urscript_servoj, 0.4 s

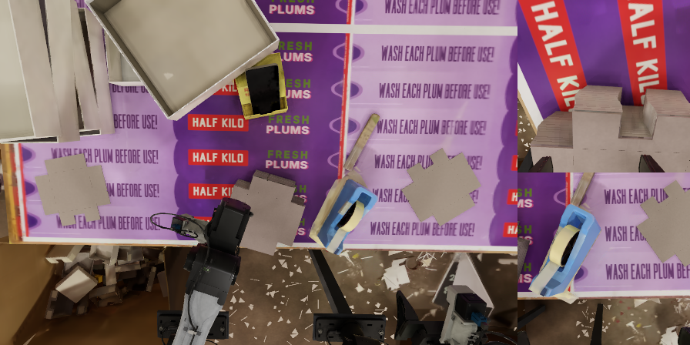R joints -12 77 98 -84 -6 -11, 273 -269 306, 48 1 -88, 1 -100 -1, 92. L joints -18 111 96 -77 -2 -95, 344 121 117, -1 4 -100, 97 -23 -2, 56. Camera 576 43 846, -14 0 -99, 2 -100 -1
servoj([-0.2042, 1.3368, 1.7166, -1.4679, -0.1047, -0.1836]) # right
rq_move(0) # right
servoj([-0.3216, 1.9330, 1.6815, -1.3396, -0.0333, -1.6641]) # left
rq_move(101) # left

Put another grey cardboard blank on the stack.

servoj([-0.2104, 1.8720, 1.5767, -1.2867, -0.0464, -1.4273]) # left
rq_move(99) # left
